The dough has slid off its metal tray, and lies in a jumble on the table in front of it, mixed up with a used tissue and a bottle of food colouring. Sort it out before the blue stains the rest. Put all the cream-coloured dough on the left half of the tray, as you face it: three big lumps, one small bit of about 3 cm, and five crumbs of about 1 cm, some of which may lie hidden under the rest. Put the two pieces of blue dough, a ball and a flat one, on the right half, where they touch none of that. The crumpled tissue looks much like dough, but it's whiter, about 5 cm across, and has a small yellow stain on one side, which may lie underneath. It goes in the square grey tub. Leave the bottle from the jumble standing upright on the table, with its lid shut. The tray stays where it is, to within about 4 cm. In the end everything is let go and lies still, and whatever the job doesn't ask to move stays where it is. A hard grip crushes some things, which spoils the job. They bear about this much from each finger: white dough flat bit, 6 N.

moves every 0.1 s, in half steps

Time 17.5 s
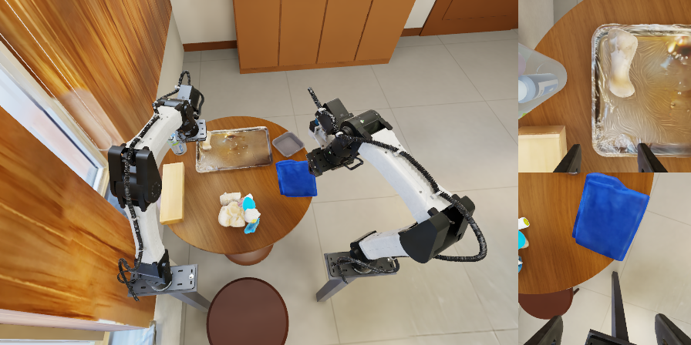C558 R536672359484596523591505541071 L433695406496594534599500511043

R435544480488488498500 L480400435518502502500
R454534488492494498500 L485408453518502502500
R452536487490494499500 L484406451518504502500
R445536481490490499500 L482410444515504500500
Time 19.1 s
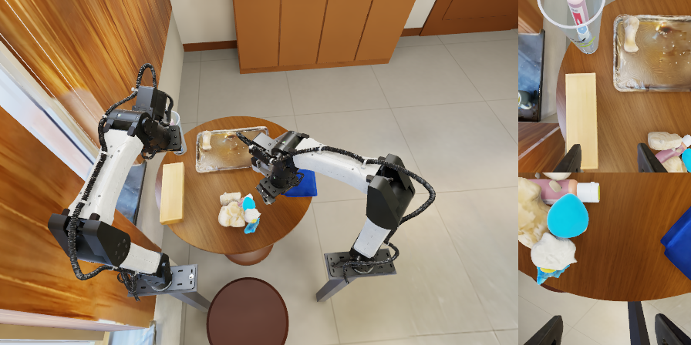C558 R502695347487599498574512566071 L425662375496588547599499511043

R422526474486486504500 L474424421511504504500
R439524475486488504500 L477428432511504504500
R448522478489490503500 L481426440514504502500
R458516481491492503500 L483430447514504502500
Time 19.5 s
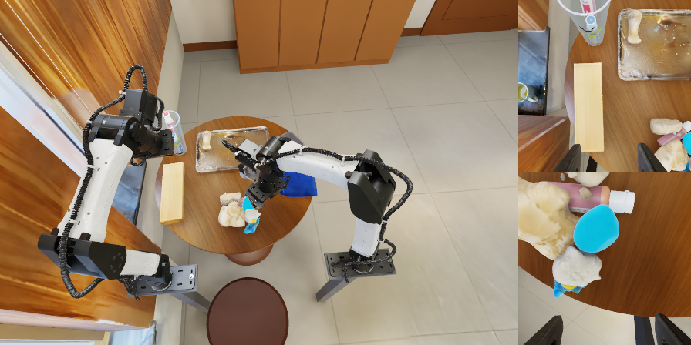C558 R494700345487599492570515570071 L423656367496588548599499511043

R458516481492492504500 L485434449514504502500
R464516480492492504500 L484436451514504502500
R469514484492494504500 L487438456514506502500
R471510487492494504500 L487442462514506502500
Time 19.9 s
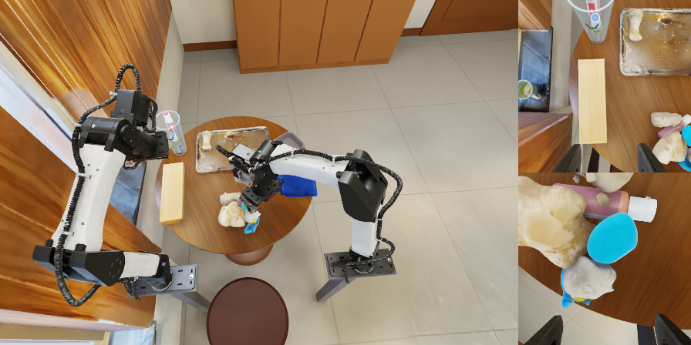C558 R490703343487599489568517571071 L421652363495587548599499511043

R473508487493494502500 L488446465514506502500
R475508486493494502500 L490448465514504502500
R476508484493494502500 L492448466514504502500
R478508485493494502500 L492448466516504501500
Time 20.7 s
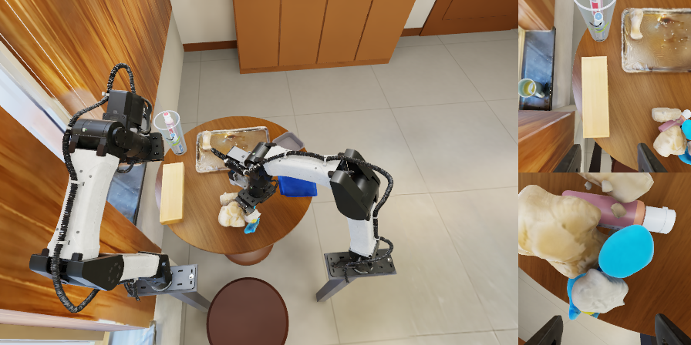C558 R487705343487598488567518572071 L420649359495587549599500511043

R491500489 L493462481514504502500
R491500489 L495462482514504502500
R493500489 L495466484512504502500
R496500492 L497476491508502500500
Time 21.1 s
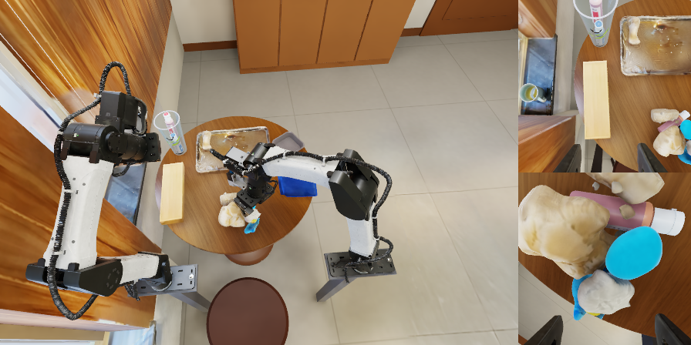C558 R485705342486598486566520573071 L420645357495584554600500509043

R497500495 L497492497
R498498499
L501506503
L501506503
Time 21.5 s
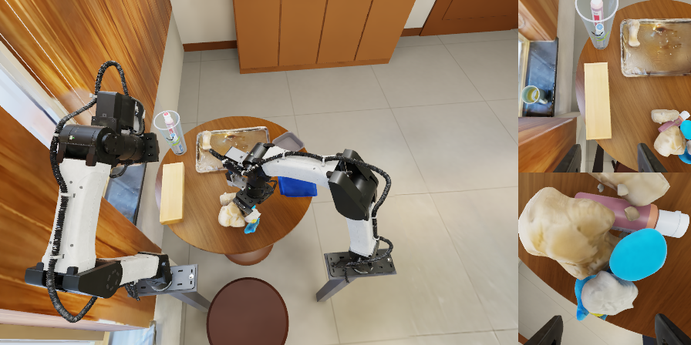C558 R485705341485598486565521573071 L420644357495583555600500509043

L501506503
L501506503
L501504503
L501504503
L501506503
L501504503
L501504503
L501504503
L501504503
L501504503
hold
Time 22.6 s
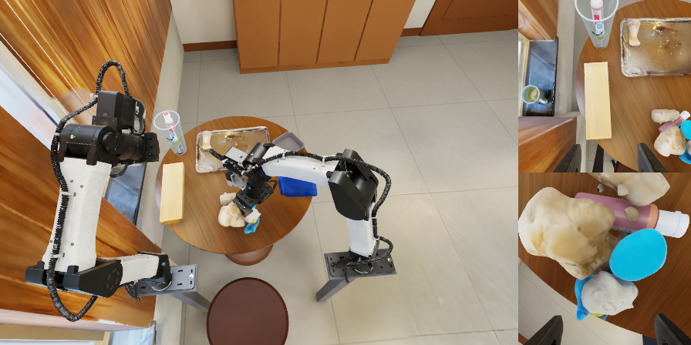C558 R485705341485598485565521573071 L420644357495584554600500509043

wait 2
R503506499
R501514498
R501518496
R499524496
R499528496
R499532497
R499534497
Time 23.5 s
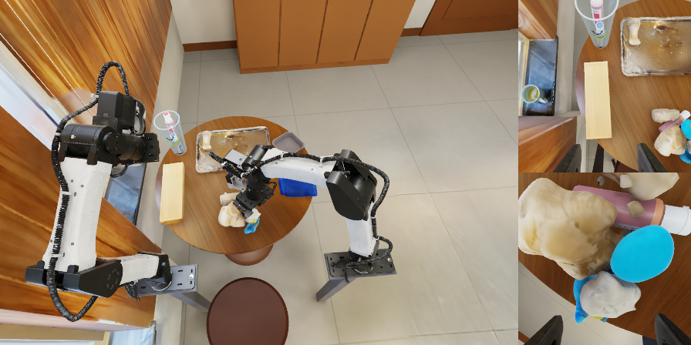C558 R485707340487598485565520573071 L420645357495584554600500509043

R496534499
R496534499
R496532499
R496532499
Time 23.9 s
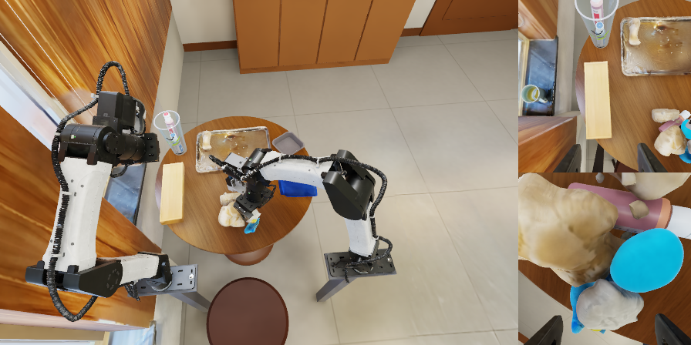C558 R485710340487598484565520574071 L420645357495584554600500509043

R496532499
R494532498
R496530501
R496524501
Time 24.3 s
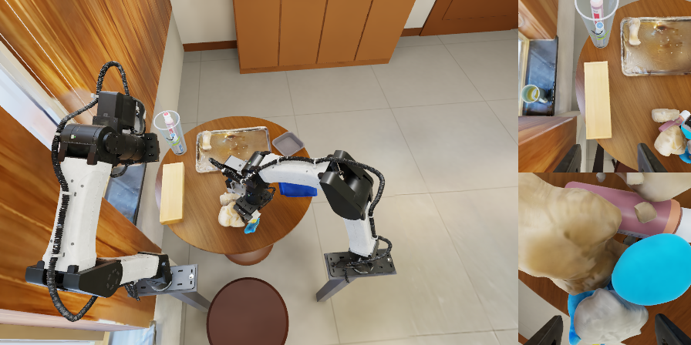C558 R484713340487598484564520574071 L420645357495584554600500509043

R497520501
R500516500
R502516501
R503516499
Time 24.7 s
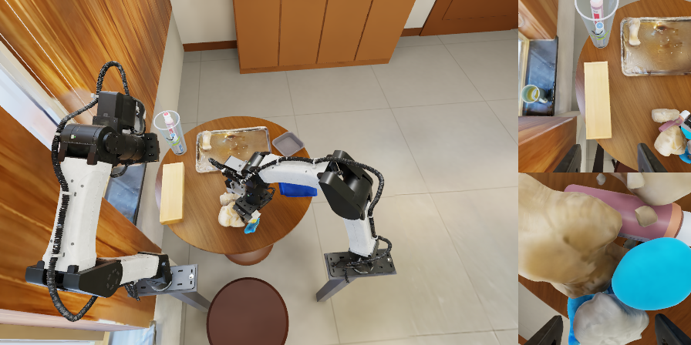C558 R484714340486598485564521574071 L420645357495584554600500509043

R502514501
R500512500
R497506501
hold
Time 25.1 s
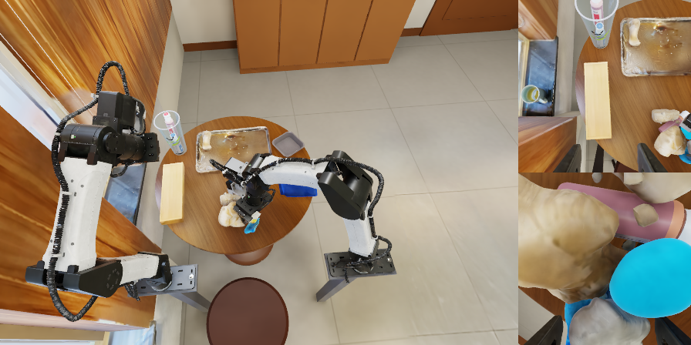C558 R484715340486598485565521573071 L420645357495584554600500509043

hold
hold
hold
R503500499501500498495
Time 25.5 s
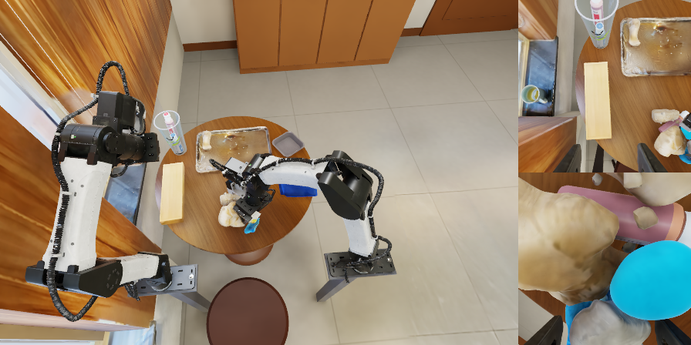C558 R484715340486598485565521573070 L420645357495584554600500509043

R503500499501500498495
R502500501501500498494
R502500501501500498494
R501500503500500500494
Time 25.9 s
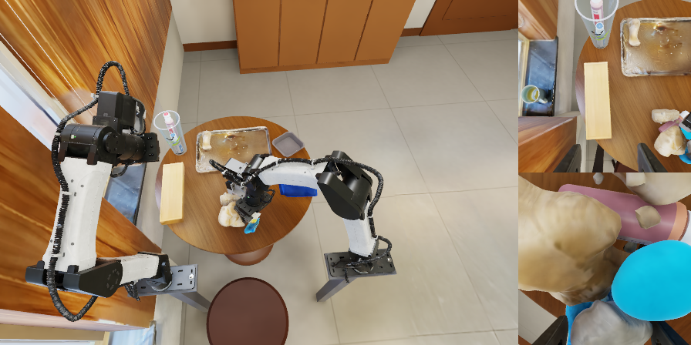C558 R484715339486598485565521573062 L420645357495584554600500509043

R499498502500500500494
R499498502500500500494
R499498502500500500494
R499498502500500500494
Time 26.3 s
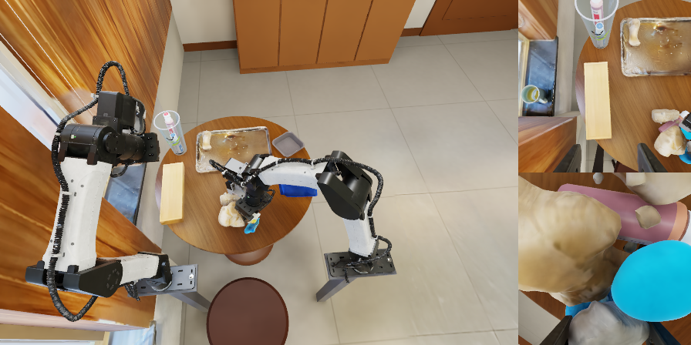C558 R484715339486598485565521573054 L420645357495584554600500509043

R499498502500500500494
R499498502500500500494
R499498502500500500494
R499498502500500500495
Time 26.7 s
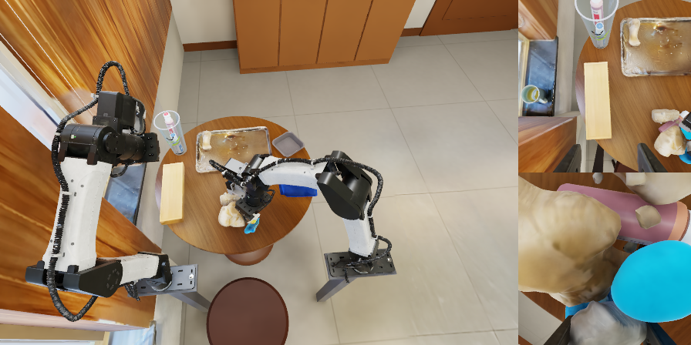C558 R484716339486598485565521573051 L420645357495584554600500509043

R499498502500500500495
R499496502502500501507
R499496502
R499496502
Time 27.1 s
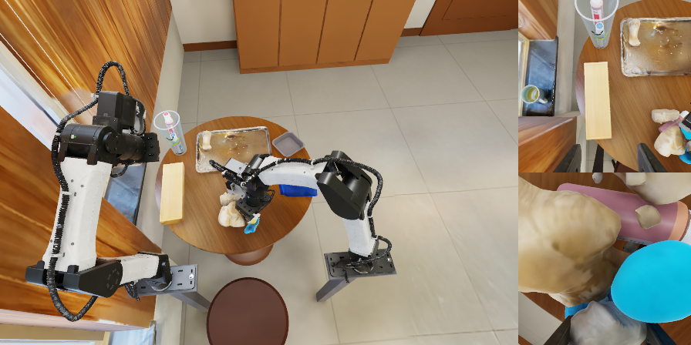C558 R484716339486598485565520573051 L420645357495584554600500509043

hold
R499496502
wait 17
R501454503500502500500
R503410505502506501500
R514404529503512499500
R536422547503516497500
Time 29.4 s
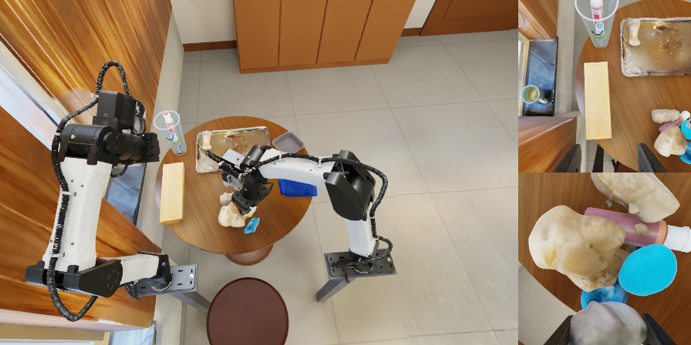C558 R481704343482598489566521573051 L420645357495584554600500509043

R554454557500520492500
R562484563500520487500
R555494565501518490500
R547498569502516492500
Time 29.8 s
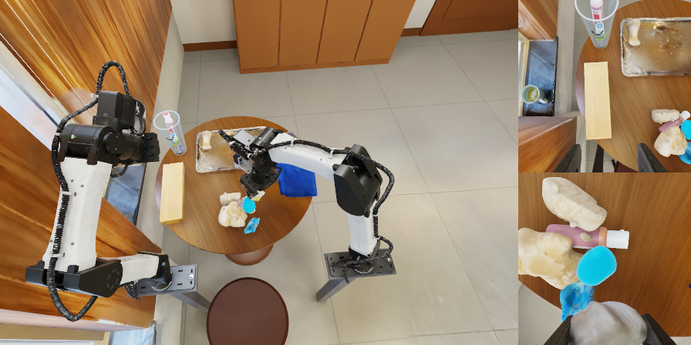C558 R489700354483598493575518564051 L420645357495584554600500509043

R546502573502514492500
R545506577502514492500
R544514574503512490500
R544524574499512489500
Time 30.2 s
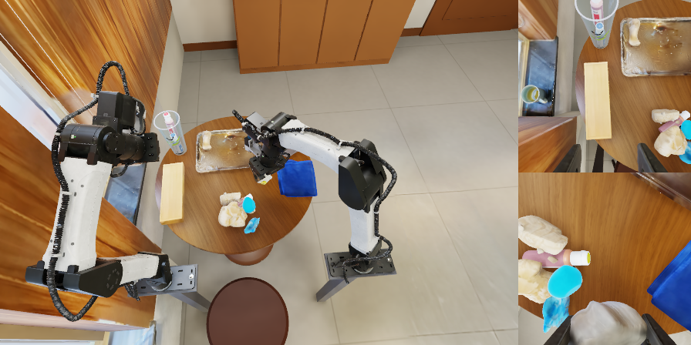C558 R495696368481598500581516557051 L420645357495584554600500509043

R544530574498512487500
R544530574497514489500
R544528574499514489500
R544526573499514489500
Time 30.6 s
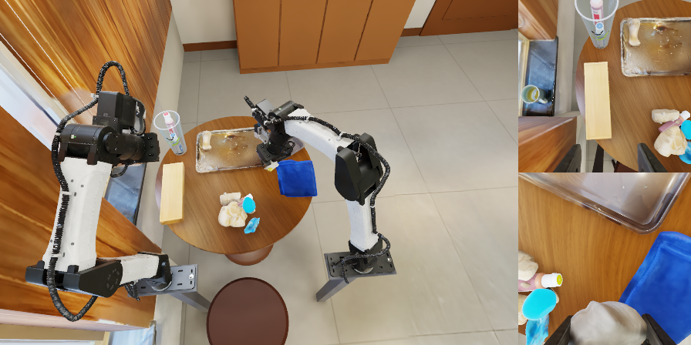C558 R501697382483598505586513549051 L420645357495584554600500509043

R542526574499514491500
R544528574497514491500
R546530575497514491500
R544530573497514491500
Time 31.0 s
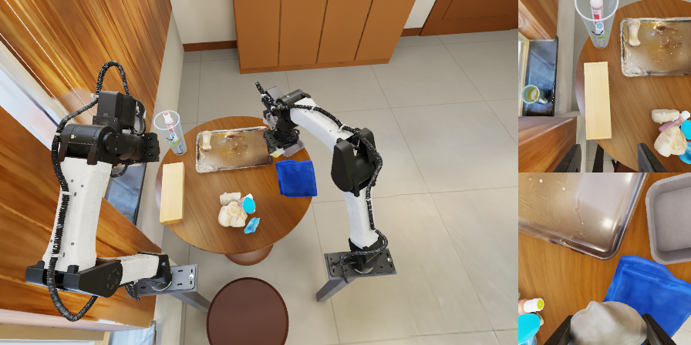C558 R507696396484598510591511541051 L420645357495584554600500509043

R544532573497514491500
R542530572497514491500
R543532570495514490500
R546544569495516490500
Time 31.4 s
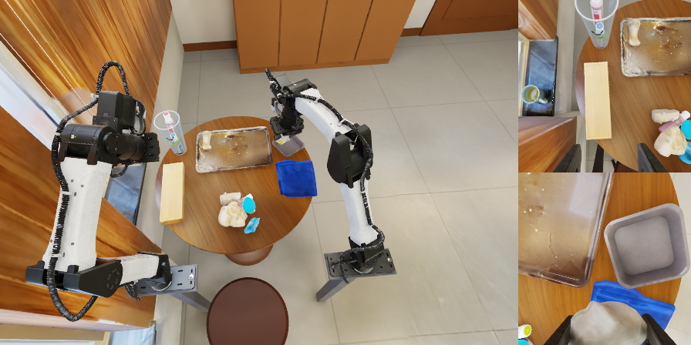C558 R512695409486598516594509533051 L420645357495584554600500509043

R546556567495516490500
R544562562493516489500
R532580544492516491500
R521590521494514494500
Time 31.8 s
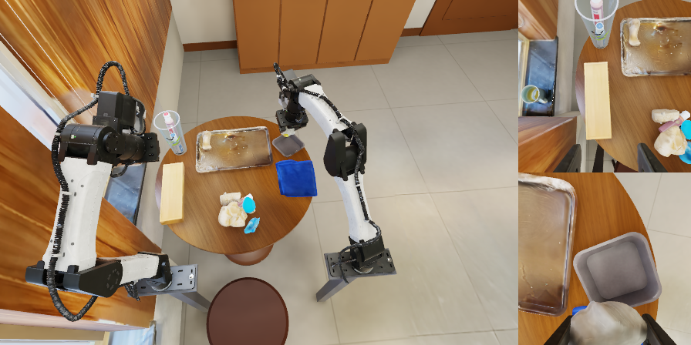C558 R518700419489598517596506526051 L420645357495584554600500509043

R513594506494514494500
R507584511497514495500
R502558521504512499500
R499548523506510500500
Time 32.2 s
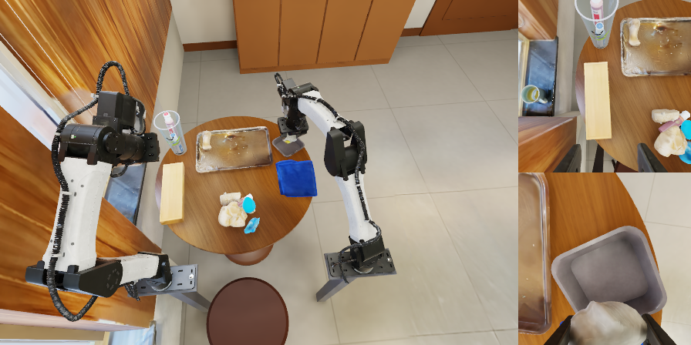C558 R520709419492598515598504521051 L420645357495584554600500509043

R500550515503508499500
R501548511502506501500
R501548509
R501548504
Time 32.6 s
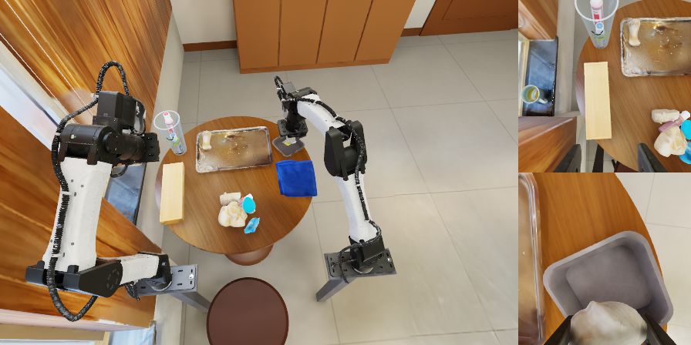C558 R520713420492598516598504520051 L420645357495584554600500509043

R498542506
R500542506
R501536504
R501530504
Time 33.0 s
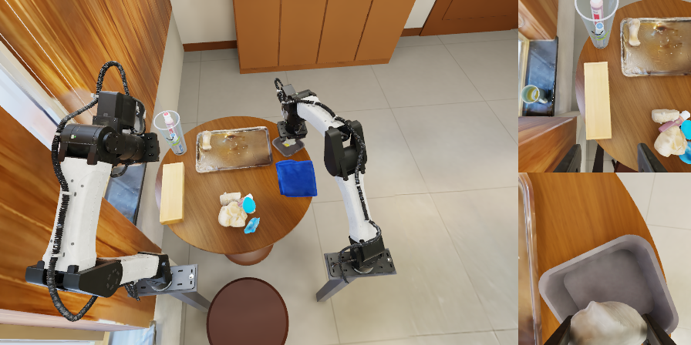C558 R520715420492598517598504520051 L420645357495584554600500509043

R501528503
R502528501
R502528501
R503528499
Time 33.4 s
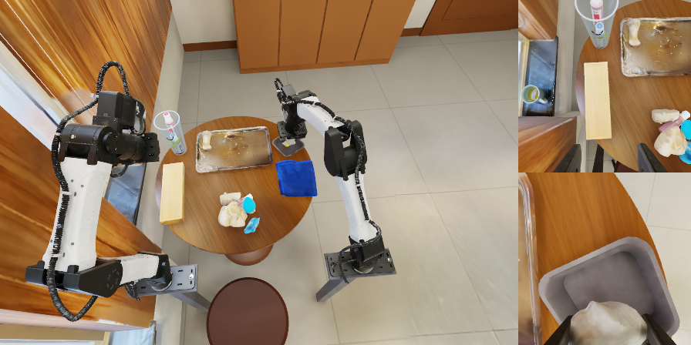C558 R520715420492598518598505520051 L420645357495584554600500509043

R503526499
R502520501
R500516500
R500514500
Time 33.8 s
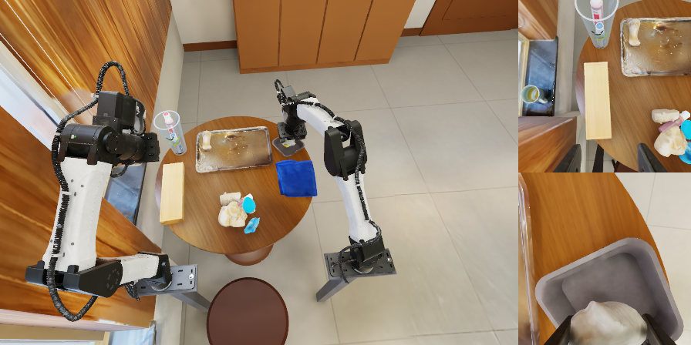C558 R520716421492598518598505519051 L420645357495584554600500509043

R501514498
R503512499
R501508498
hold
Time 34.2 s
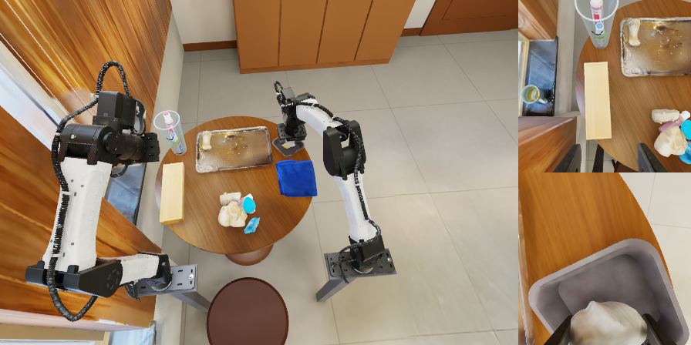C558 R520718420492598517598505518051 L420645357495584554600500509043

hold
R502496501
R502496501
hold
hold
hold
R500496500
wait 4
R500496500500500500514
R499496502500500500513
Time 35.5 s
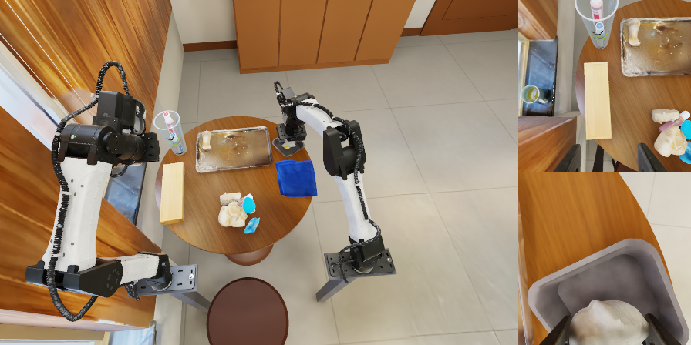C558 R520718421492598517598504518059 L420645357495584554600500509043

R497496501500500500508
hold
R501504496
R504506495
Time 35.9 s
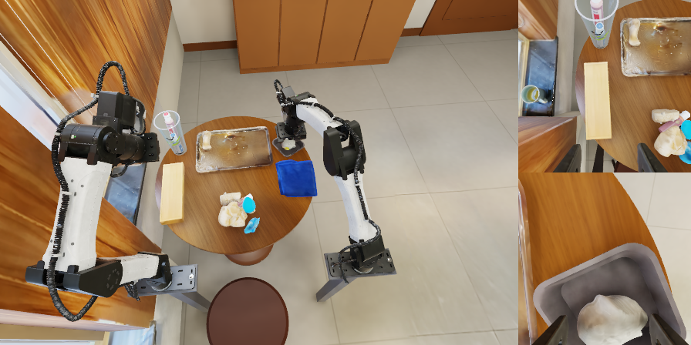C558 R519717421492598518598505518063 L420645357495584554600500509043

R504484495
R503460497
R489432469496502501500
R475416440493504502500
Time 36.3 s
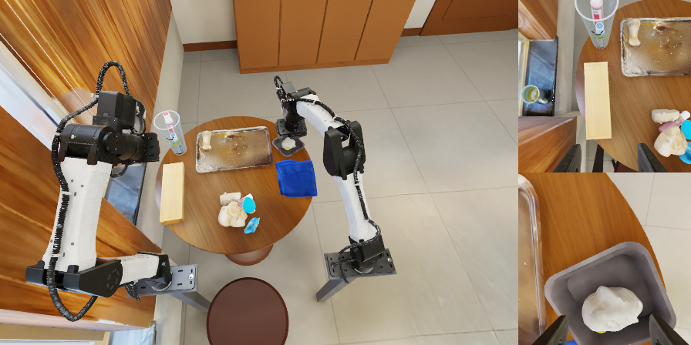C558 R519713421493598517598504518063 L420645357495584554600500509043

R469438413489506503500
R453438402494506505500
R449444400498506508500
R463454425500506508500
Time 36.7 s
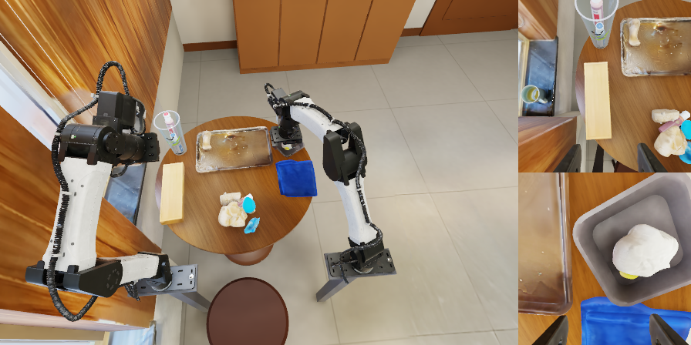C558 R513709406494599510599504516063 L420645357495584554600500509043

R464464434501508509500
R460472433501508511500
R451472422500508513500
R451464441504506514500
